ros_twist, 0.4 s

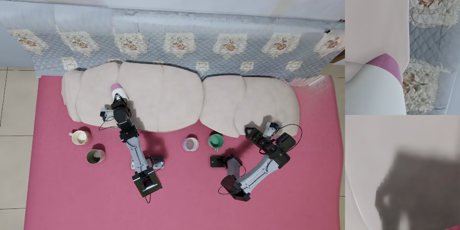R 170 -326 222, 52 10 -85, -46 -80 -38, 92. L 374 406 214, 90 32 -28, 20 27 94, 6. Camera 117 200 1220, 15 -9 -98, -1 -100 9

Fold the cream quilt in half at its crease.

right_twist: {linear: {x: -0.002, y: -0.143, z: -0.025}, angular: {x: 0.31, y: -0.34, z: -0.59}}
right_gripper: {position: 0.092}
left_twist: {linear: {x: 0.001, y: 0.001, z: 0.039}, angular: {x: 0.01, y: -0.02, z: 0.01}}
left_gripper: {position: 0.000}
